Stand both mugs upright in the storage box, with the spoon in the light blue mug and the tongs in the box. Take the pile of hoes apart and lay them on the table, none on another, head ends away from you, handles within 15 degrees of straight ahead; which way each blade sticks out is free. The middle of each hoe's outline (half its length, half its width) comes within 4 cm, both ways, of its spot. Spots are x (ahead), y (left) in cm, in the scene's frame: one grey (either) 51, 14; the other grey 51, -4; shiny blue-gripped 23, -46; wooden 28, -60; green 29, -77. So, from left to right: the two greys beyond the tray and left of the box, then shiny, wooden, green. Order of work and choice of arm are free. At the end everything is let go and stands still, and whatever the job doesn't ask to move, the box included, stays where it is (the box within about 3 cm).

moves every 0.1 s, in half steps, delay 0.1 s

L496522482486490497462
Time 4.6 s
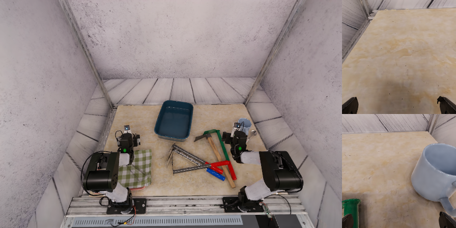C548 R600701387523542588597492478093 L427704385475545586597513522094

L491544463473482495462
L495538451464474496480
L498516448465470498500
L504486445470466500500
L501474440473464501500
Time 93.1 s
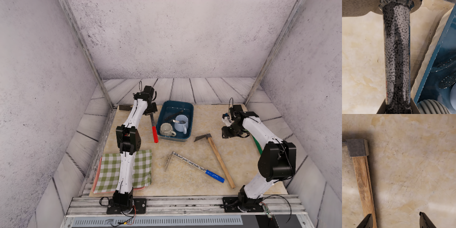C548 R584693374496598520598500521050 L463692423503592538598489518022

R426522448490494495500 L483636566508534505490
R455528457489498493500 L492616548507524502490
R474530465489500493500 L497600539506518500490
R492530477491502493500 L500588528506510500490
R502532482491504493500 L501584519504506499490
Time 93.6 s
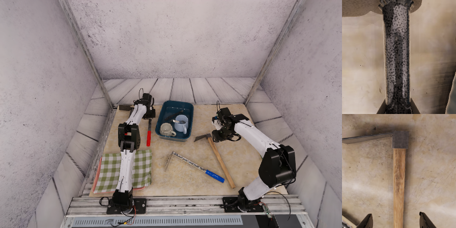C548 R569691368494598520596501527050 L460712429506593537600493501022

R505530485491502493500 L498574511
R506530487491502493500 L498560511501502497490
R504530488491500493500 L499546515
R504530488491500493500 L497538516
R504530488491500493500 L498532513
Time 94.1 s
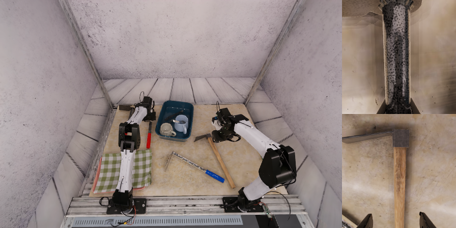C548 R569691367494598520597501526050 L460718429507593536600493499022

R504530488491500493500 L498524511
R504530488491500493500 L498524511
R504528488492500495500 L498524511
R504522492492502496500 L496526512
R501518497495502498500 L497526514
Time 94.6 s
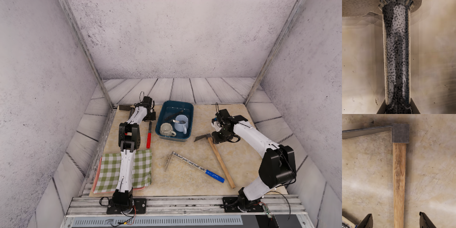C548 R570693366496598518597499526050 L460718429507593536600493499022

R502514499 L496524512
R500514500 L498520513
R500514500 L498518513
R500514500 L498518513
R500514500 L498518513
R500514500 L498520511
R500514500 L498520511
R500512500 L498520511
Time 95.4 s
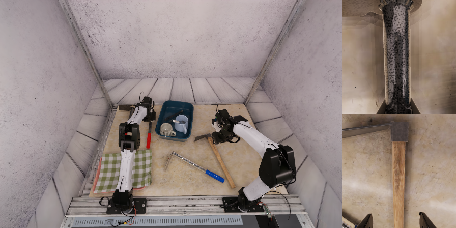C548 R570694366497598517597499525050 L460718429507593536600493499022

R500508500 L498520511
L498520511
L498520511
L498520511
L498520511
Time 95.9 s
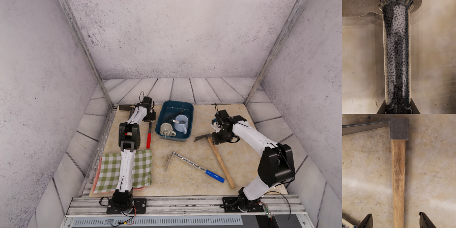C548 R570695365497599516597499525050 L460718429507593536600492499022

L500518511
L499510509
L500508506
L499508504
L499508504
R494522519507500502500 L501506502500500500529
R488546538512500504500 L500504500500500500529
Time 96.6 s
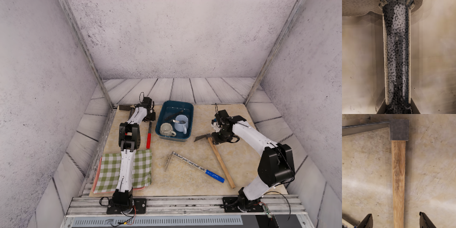C548 R570695366497599516597499525050 L459720430508593536600492499024

R491576533510502503500 L499498498501500502524
R492590526507502502500 L501498496
R496582518505502502500 L500498494
R494570519505500502500 L500496494
R494552519507500502500 L500496494
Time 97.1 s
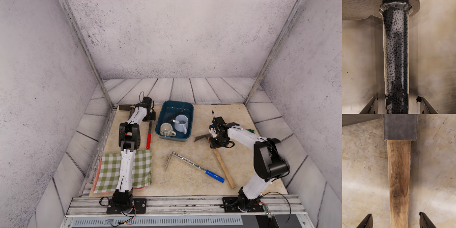C548 R570712366498599515597499525050 L460719431508593537600492499049

R495544517505500502500 L500496494
R498530511 L499490485494500502500
R499520509503500501500 L496484478492500503500
R498508507 L496458476494500502500
R498504507 L495436474
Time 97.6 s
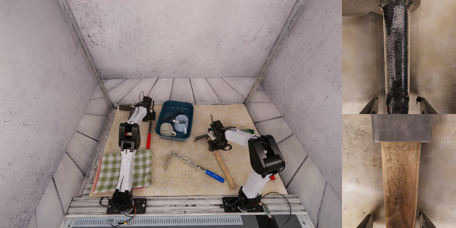C548 R569720367498599515597499525050 L459719429508593535600492499049

R498496507 L490406474503500503500
R498490507 L486382473508502504500
R498490507503500501460 L473374448508502505511
R498490507503500501460 L459380423506500506511
R498490507503500501469 L446398394501500508506
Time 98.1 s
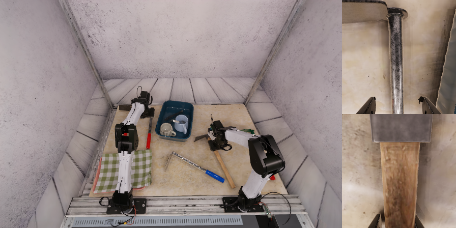C548 R569720367498599515597499525028 L458700424508592538600493498057

R498490507503500501476 L442410383500500511500
R498490507503500501476 L445428373500500511500
R498490507503500501476 L448442368500500511500
R498490507 L452458362500498511500
R498490507 L453468366500498513500
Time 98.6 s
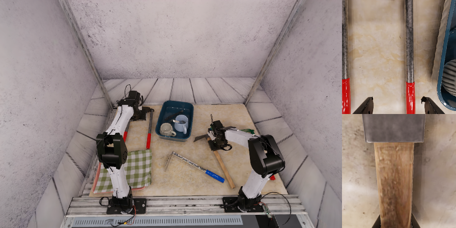C548 R569720367498599515597499525025 L448681400505591540600495498060

R501482496496500499490 L461484382500498511500
R505474485491500499490 L467496399499498509500
R505450485491500499490 L474510429496498508500
R505432483493500498490 L479518448495498508500
R502406493 L485518471496498506500
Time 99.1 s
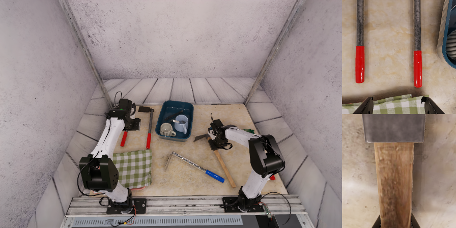C548 R570718367498599513597498525025 L443674380502590543600498499060

R500386500503500501490 L489520481496498506500
R498386507508500504490 L490518489496498506500
R498396505510500503490 L490516491496498506500
R501432496 L490514491498498505500
R503460490 L490514491498498505500
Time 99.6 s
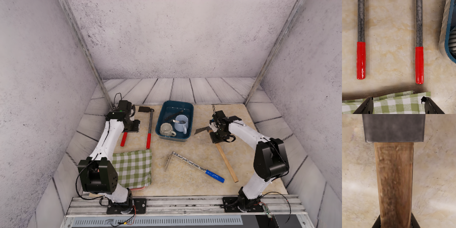C548 R569700370497599516597499525025 L442675378501591542600499499060

R502484489 L490514491
R503494490 L491514493
R500492494 L491514493
R500492494 L492510495
R501492496 L494508496
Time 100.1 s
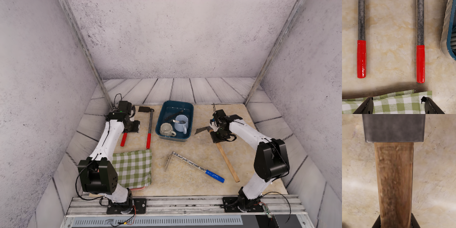C548 R569699369498599514597499525025 L442676377501591542600500499060

R501492496 L494508496
R501492496 L495508498
R501492496 L495508498
R501492496 L495508498
R501490496 L495508498
R499490498 L495508498
R500492500 L495508498
L496504499
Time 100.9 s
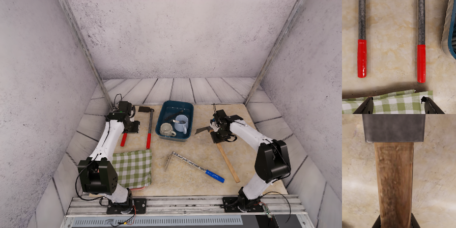C548 R569698368498599515597499525025 L442676377500591541600500499060

hold
hold
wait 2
R513504512504500501490
R526508525507500502490
R570526534507508502490
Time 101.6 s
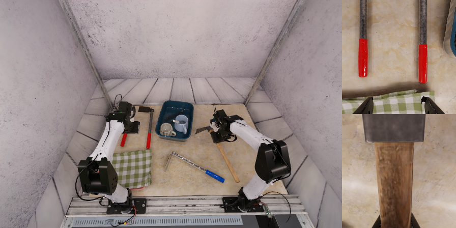C548 R569698368498599515597499525025 L441677377499591541600501499060

R609538541507516502490
R636552535504522501490
R638558528502524499490
R612562521502518499490
R588568515500514500490
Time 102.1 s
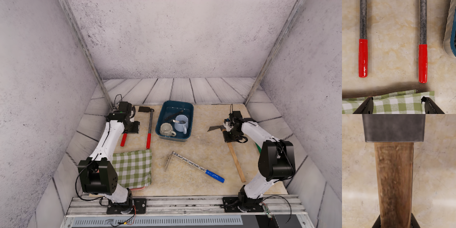C548 R590704373500598519600498510025 L441676377499591541600501499060

R557568509499506503490
R533566509
R513562506499498503490
R504562501497496503490
R501552497495498504490
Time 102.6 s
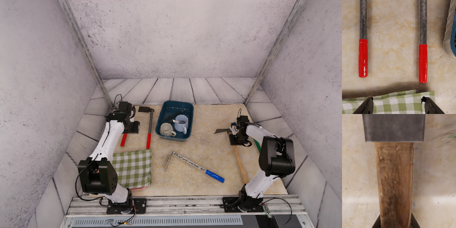C548 R602715373503598518600497501025 L441676377499591541600501499060

R501544497495498504490
R501530502
R501524502
R503512501
R503504501
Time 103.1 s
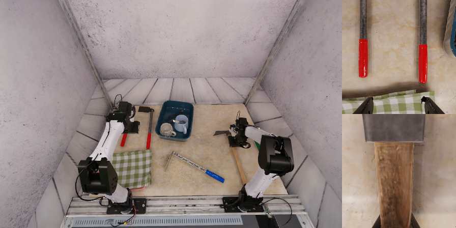C548 R602719372502598517600497502025 L441676377499591541600501499060

R503506501
R501506502
R501506502
R501506502
R503506501
R503506501
R501506502
R501504502
R503504501
R503504503
R501506504
R501504504
R501504504
R503504503498498501526
R503504503498498501526
R501506504498498501523
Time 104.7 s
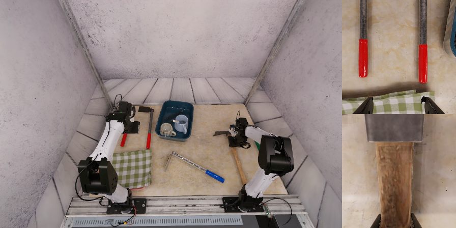C548 R602719372502599517600498502038 L441676377499591541600501499060

R503506501
R503508501
R503508501
R500500489492500503500
R501492478488500502500
R501470478488500502500
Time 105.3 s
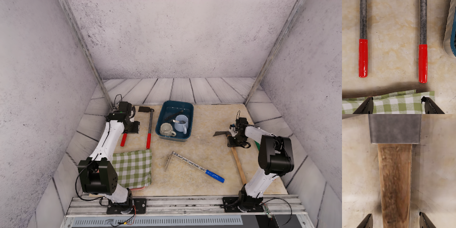C548 R602718372502599516600498502050 L441676377499591541600501499060

R500448483492500503500
R494430494499496503500
R484424497503492501500
R445444495499478503500
R409462490496466501500
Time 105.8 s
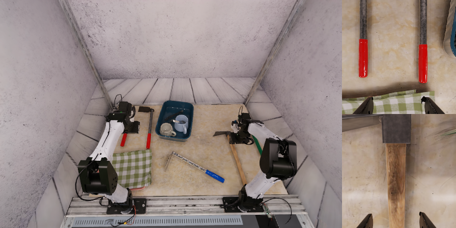C548 R602708372502599517600498503050 L441676377499591541600501499060

R370480483494452500500
R358486479494448500500
R360484472494448502500
R364482466496448501500
R367480457498448501500
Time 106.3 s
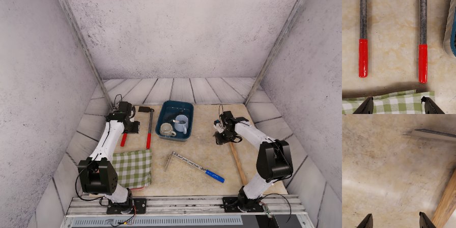C548 R575702369496599515594498535050 L441676377499591541600501499060

R368482448498448501500
R372480436498448501500
R378480429498448501500
R386482422498450501500
R391482418498450501500
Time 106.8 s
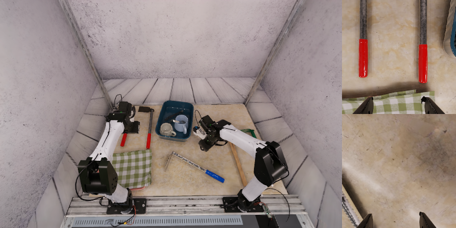C548 R547698358491599514574498567050 L441676377499591541600501499060

R411484424498456501500
R427484433498462501500
R453488453498474501500
R469492467498482501500
R485496482498490501500
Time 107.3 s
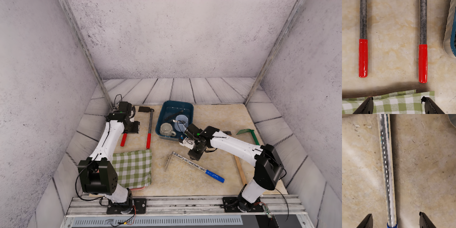C548 R532696344488599510555498584050 L441676377499591541600501499060

R493496492
R496496495
R497496497
R497496497
R497496497
R497498497
R495498498
R495498498
R495498498
R495498498
R495498498
R497498497
hold
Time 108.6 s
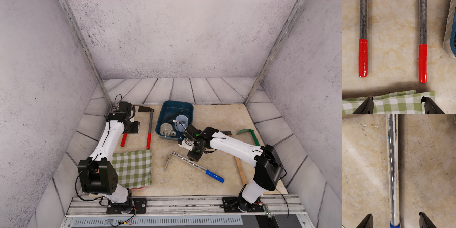C548 R530695342487599510552498586050 L441676377499591541600501499060

hold
hold
R484518508504500505500
R466536519507502508500
R465566515505502507500
R471596508
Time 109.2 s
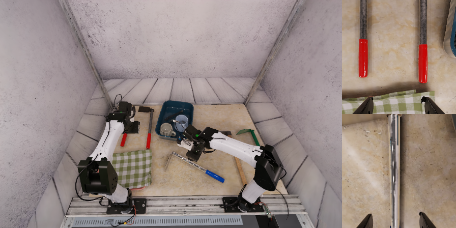C548 R528695343485598511551498586050 L441676377499591541600501499060

R483608500497502497500
R485600501
R487580505499504498500
R488570507
R495564504
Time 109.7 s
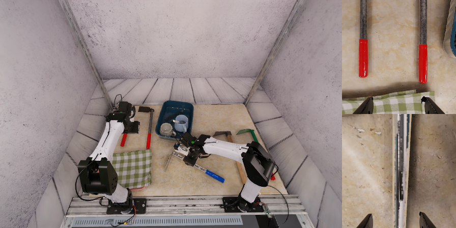C548 R525711343485598510549498587050 L441676377499591541600501499060

R502564499497504497500
R506554498496504495500
R506546498496504495500
R508536497497504497500
R509530497497504497500
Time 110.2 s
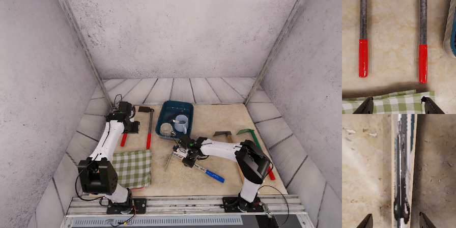C548 R524717343485598510549498587050 L441676377499591541600501499060

R509522497496504495500
R509514495496504495500
R509514497496504495460
R509514497496504495460
R509514497496504495469
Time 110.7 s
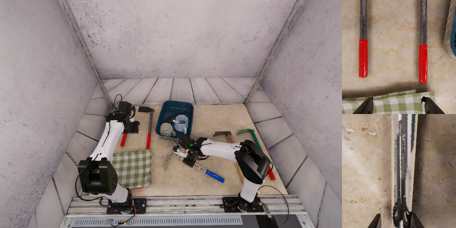C548 R524717343485598510549498587026 L441676377499591541600501499060

R508514497496504495482
R508514497497504497482
R508514497497504497482
R516504490493504492490
R525496482491504488490
R524470485491504488490
R522446485491504488490
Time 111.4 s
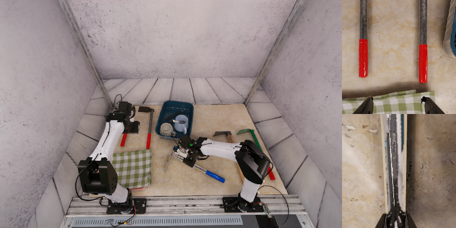C548 R525717342486599509549499587020 L441676377499591541600501499060

R514416493495504493490
R506396500
R503398501503504501490
R503410501503504503490
R511448496
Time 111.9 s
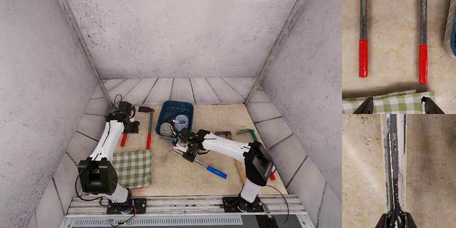C548 R523701344486598510549499587020 L441676377499591541600501499060

R514476493499504496490
R512500493497504497490
R511510496
R508510497
R509510497
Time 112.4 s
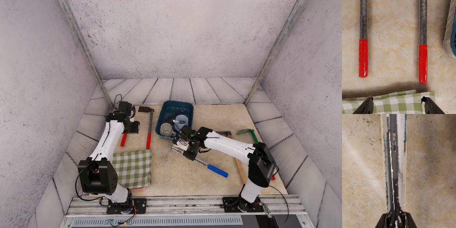C548 R524697343486599509549499587020 L441676377499591541600501499060

R509506497
R508504497
R506504500
R506504500
R506504498
R506504500
R506504498
R506504500
R506504500
R506504500
R506504498
R521510505496512499490
R534516511492520501490
R576530528487538498490
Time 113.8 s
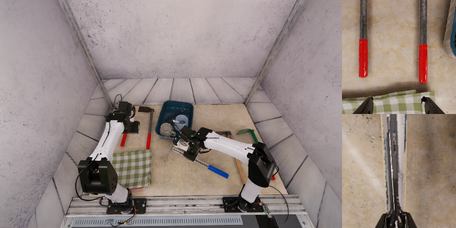C548 R524698343486599508550500587020 L441676377499591541600501499060

R614538544484556497490
R637540550486572497490
R640538547488580496490
R625530540497584497490
R612524540505588496490
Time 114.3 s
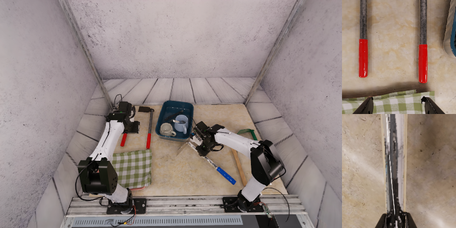C548 R545705351491600504576505565020 L441676377499591541600501499060

R597516539513586495490
R587510541519584495490
R569512537521570494490
R558516532520560497490
R543528525516542496490
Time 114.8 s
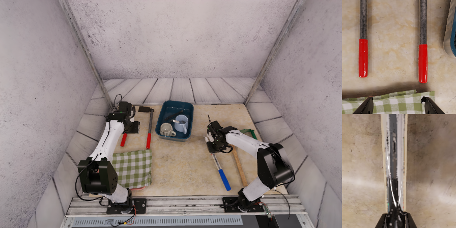C548 R564709357497599513599501517020 L441676377499591541600501499060

R532536518512530498490
R523542511508520497490
R517546505503512497490
R515540501499510496490
R516536498496508495490
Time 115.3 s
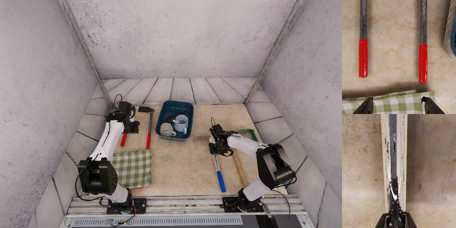C548 R567716358499598517600500504020 L441676377499591541600501499060

R516528498496508495490
R515522499498508494490
R516510496498506494490
R516502496496506495490
R516502496496506495490
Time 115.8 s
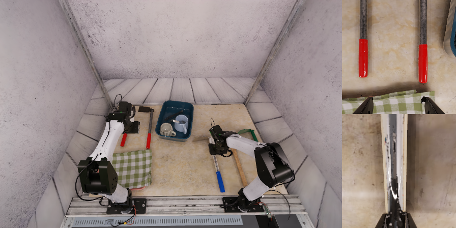C548 R567717358499598518600500503020 L441676377499591541600501499060

R516502496496506495490
R515502499499506496490
R515502499499506496490
R515502499499506496490
R515502499499506496490
R515502499499506496490
R512502498499504496490
R508502499
R506502498
R503502497
R503502497
R503502497
R503502497
R503502497
R503502497
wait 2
R501502497497502499531
R501502497497502499531
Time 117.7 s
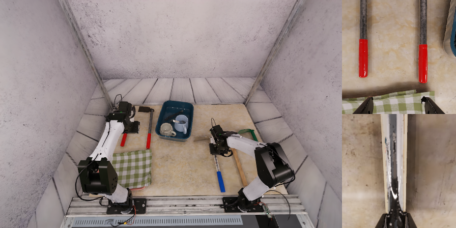C548 R569717358501598517600499501022 L441676377499591541600501499060

R502502499500500500525
R499500504
R496500508
R496500508
R501492496497500499500
R505484483492500496500
R505458483492498496500
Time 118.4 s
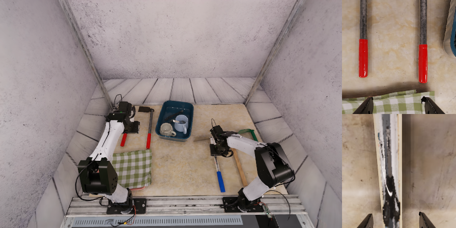C548 R570718356502599514600498500049 L441676377499591541600501499060

R500432489
R504406494502494499500
R514396491503490501500
R535384490506492500511
R552378492511494500511
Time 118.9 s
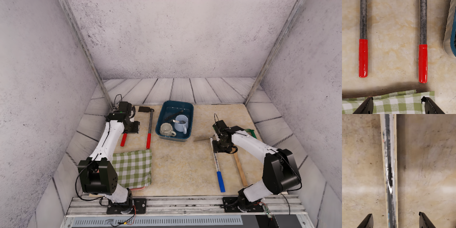C548 R572702355502599514600498500052 L441676377499591541600501499060

R555388493513496502506
R548402491513496502500
R531434491509494501500
R515456495506492500500
R504478499503492501500
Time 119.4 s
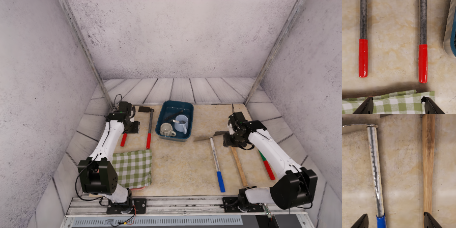C548 R582682354502597523600498497060 L441676377499591541600501499060

R498488505503492501500
R495492508504494501500
R491492512505494502500
R492492514505494502500
R492492514505494502500
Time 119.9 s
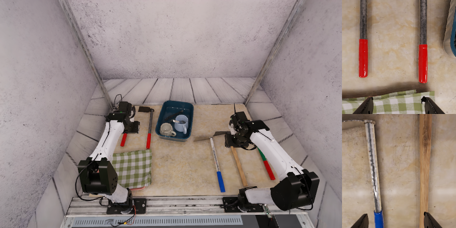C548 R583681352503598522600497498060 L441676377499591541600501499060

R490492514507494502500
R491492516507494502500
R491492516507494502500
R493492515507496502500
R493492515507494502500
R493492515507494502500
R493492515507494502500
R491492516507494502500
R491492516507496502500
R493492515508496504500
R493492515508496504500
R493492515505496502500
R493492515507496502500
R493492515507496502500
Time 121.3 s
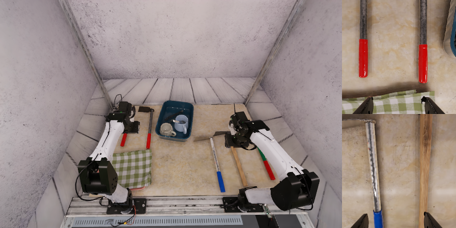C548 R583681352503598522600497499060 L441676377499591542600501499060

R492494514505498502500
R492494514505498502500
R492494514505498502500
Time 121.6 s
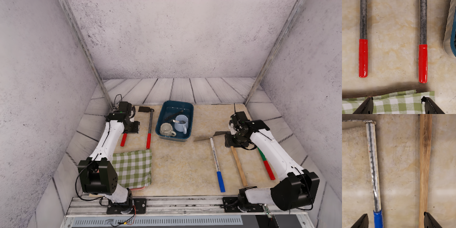C548 R583680352503597522600497499060 L441676377499591542600501499060

done
